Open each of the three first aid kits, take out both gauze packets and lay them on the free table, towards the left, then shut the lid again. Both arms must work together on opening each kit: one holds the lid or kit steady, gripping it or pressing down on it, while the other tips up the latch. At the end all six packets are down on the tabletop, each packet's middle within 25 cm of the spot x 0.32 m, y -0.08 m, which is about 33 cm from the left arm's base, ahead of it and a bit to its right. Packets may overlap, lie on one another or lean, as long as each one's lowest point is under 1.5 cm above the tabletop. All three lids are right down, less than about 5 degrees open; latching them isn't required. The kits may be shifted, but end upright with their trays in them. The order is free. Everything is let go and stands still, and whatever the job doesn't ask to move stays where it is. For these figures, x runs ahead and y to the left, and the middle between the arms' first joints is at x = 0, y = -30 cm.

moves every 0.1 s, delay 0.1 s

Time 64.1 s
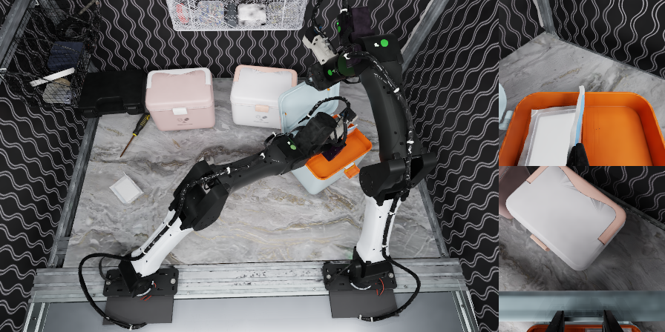C563 R544655393467582547583501556030 L573686369573543554556508418001

L507469480520500514500
L506470482520499515500
L505472485520498514500
L497475485517497514500
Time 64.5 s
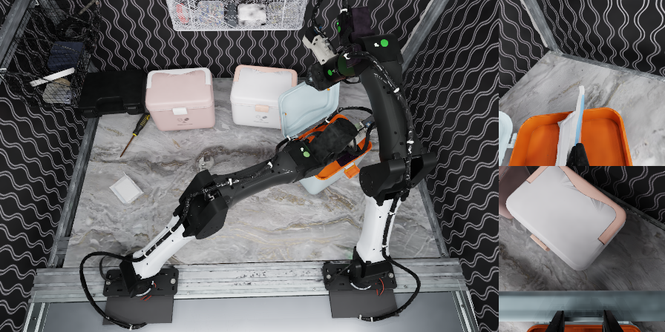C563 R544655393467582547583501556030 L578675361570539560553529420001

L490483482514497514500
L467489478505496512500
L447481474499496508500
L431468472493495502500
